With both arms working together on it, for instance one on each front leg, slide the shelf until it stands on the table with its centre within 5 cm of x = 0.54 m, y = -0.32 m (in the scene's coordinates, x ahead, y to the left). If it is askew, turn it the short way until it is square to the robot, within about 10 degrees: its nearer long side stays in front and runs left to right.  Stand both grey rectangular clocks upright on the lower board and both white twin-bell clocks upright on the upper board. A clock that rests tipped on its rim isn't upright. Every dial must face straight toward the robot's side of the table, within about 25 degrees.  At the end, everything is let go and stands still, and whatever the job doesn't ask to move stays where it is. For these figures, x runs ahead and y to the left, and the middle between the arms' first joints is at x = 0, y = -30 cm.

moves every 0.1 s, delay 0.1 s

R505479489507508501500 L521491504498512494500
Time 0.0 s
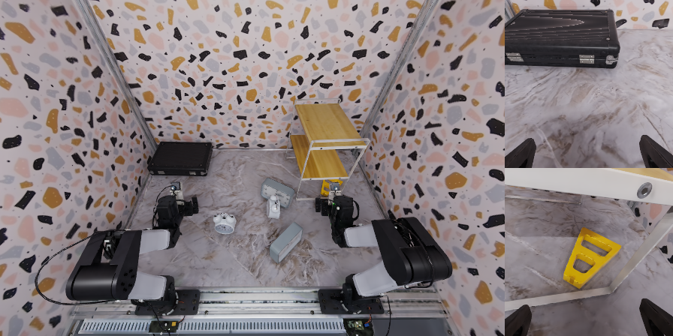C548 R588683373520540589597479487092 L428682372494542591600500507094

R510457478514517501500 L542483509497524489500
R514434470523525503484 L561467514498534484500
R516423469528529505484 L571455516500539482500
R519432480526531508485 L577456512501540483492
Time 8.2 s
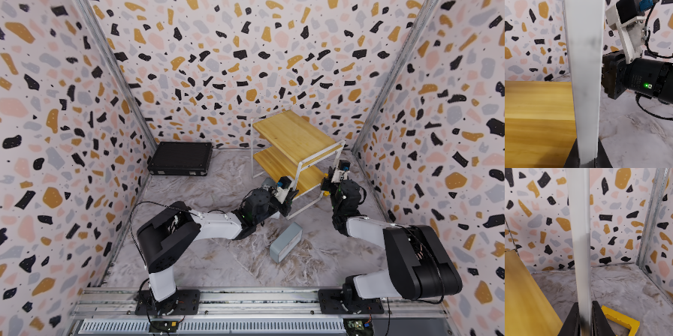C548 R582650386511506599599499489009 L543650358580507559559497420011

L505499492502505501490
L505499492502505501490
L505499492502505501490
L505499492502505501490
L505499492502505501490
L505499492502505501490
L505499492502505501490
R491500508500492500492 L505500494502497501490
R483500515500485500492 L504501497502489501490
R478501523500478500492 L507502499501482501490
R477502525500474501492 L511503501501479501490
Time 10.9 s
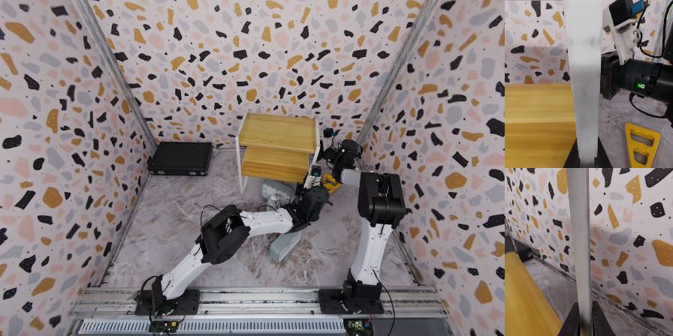C548 R563650428432504573573500568009 L558650381516506599599497484011

R467508520495494500492 L490505524500491504490
R465508519495495500492 L487504523501492504490
R463508518496497500492 L483504522501493504490
R463508517496498500492 L481503521501494503490
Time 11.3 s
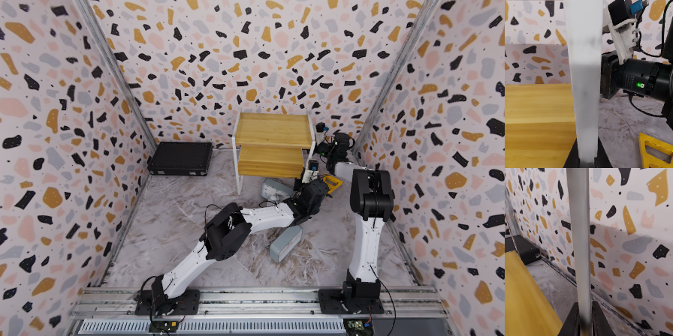C548 R554650435426504567567500574009 L554650387508506599600497492011

R465508515496499500492 L481503519501495504490
R465508513496500500492 L480503517501496504490
R471507509496501500492 L484503513500497504490
R477506506497502500492 L487504510500497504490
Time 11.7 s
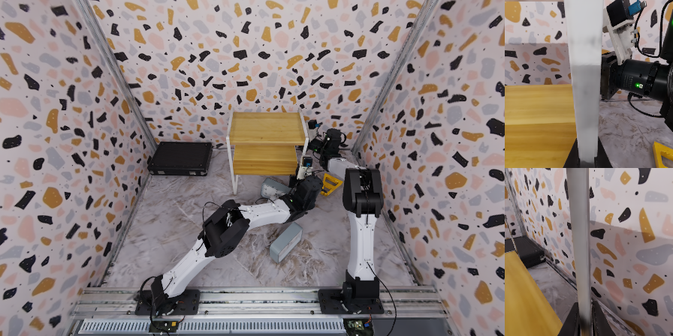C548 R547650439423504564564500577009 L549650391504505600600497496011

R484507504497503500492 L492504508500498504490
R486507503497503500492 L494504507500499504490
R487506503497503501492 L494504507499499504490
R487507503497503501492 L494504507499499504490
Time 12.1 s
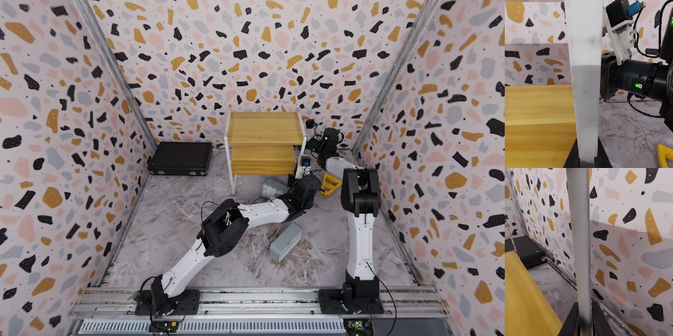C548 R546650439423504564564500577009 L549650391504505600600497496011

R486506503497503500492 L494504507499498504490
R488506503497503500492 L494504506499499504490
R488507503497503500492 L495504506499499504490
R490507502497503501492 L496504505499499504490
R491506501497502501492 L497503504499499504490
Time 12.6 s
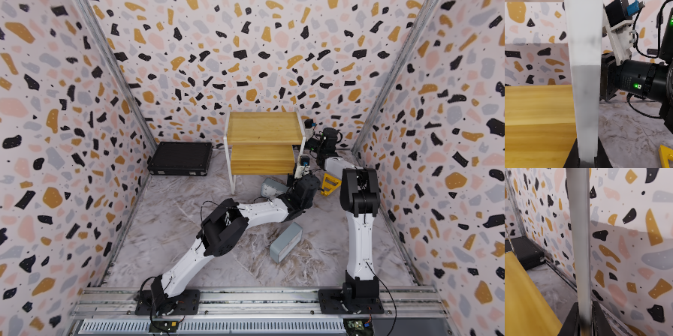C548 R545650440424504565565500576009 L548650392504505600600497497011

R493506500497501501492 L498503503499499504490
R495506499 L499502502500500503490
R496506498 L501502501500500503490
R496506498 L501502501
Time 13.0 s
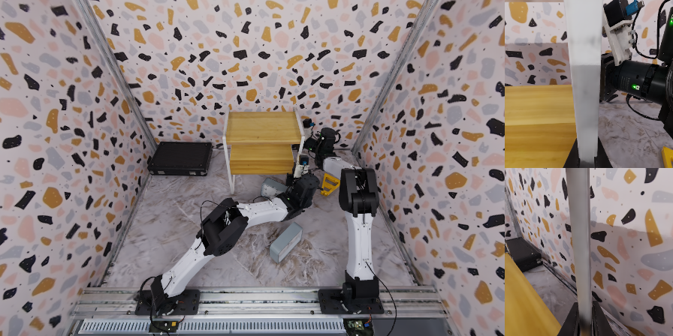C548 R544650440426504567567500574009 L547650393503505600600497497011

R497506498497499500492 L501502501
R497506498497499500492 L501502501
R497506498497499500492 L501502501
R497506498497499500492 L501502501
R497506498
R497506498 L501502501
R497506498
R497506497
R497506497497499500540 L501502500500500502540
R497506497497499500540 L501501500500500502540
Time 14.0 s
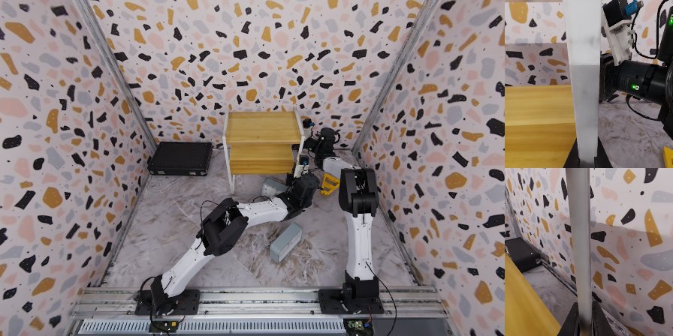C548 R543650441426505567567501574020 L547651393504506600600506496022

R500505497499498500530 L499501500500499495528
R517500501503501498500 L494497503502496485500
R520499501504500498500 L491495505502495481500
R517498501504500498500 L492494503502495480500
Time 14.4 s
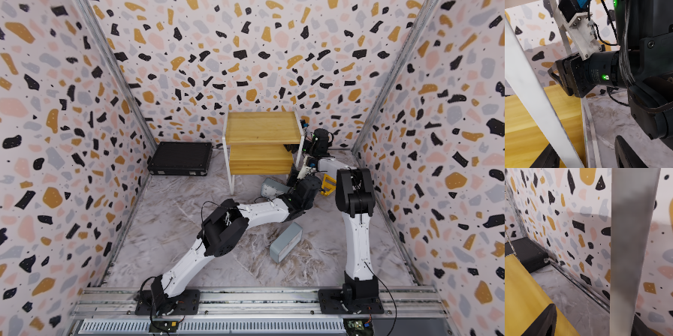C548 R538653439424507565565506576049 L550653391507508599598518492050

R514495502505501498500 L494495502502496481500
R508495502504501499500 L493497502501496483500
R501495501504500499500 L494499502500497486500
R498495500503499500500 L495502502500497490500
